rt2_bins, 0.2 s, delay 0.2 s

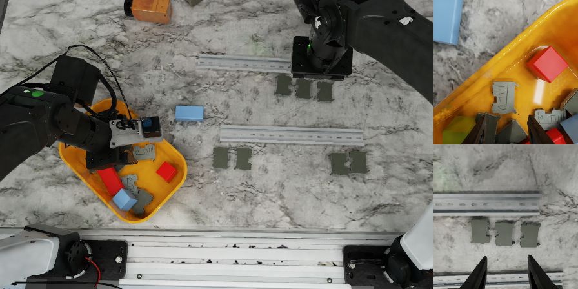R 360 -154 78, 18 -2 -98, -8 -100 1, 43. L 207 203 47, 4 -34 -94, -99 -15 1, 45. Camera 7 -6 712, 30 6 -95, 2 -100 -5

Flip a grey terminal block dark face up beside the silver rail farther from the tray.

0 128 128 128 128 128 128 136 128 126 123 128 128 128 127
